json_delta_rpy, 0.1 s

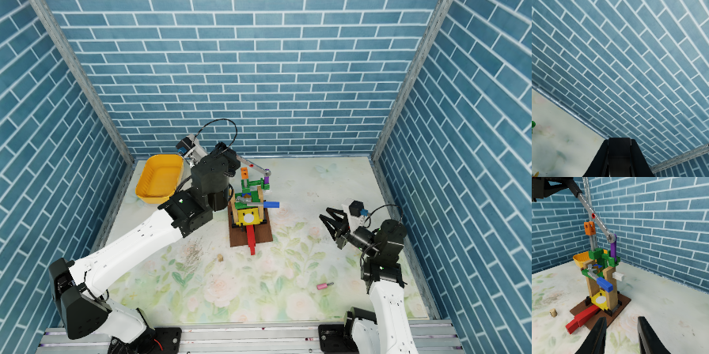R 275 -229 256, 71 71 -6, 71 -71 -2, 29. L 391 69 416, 100 4 -9, 9 -71 70, 18. Camera -126 -45 914, 64 -1 -77, -2 -100 0

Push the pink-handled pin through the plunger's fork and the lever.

{"right": {"grip": 0.33}, "left": {"grip": 0.00}}
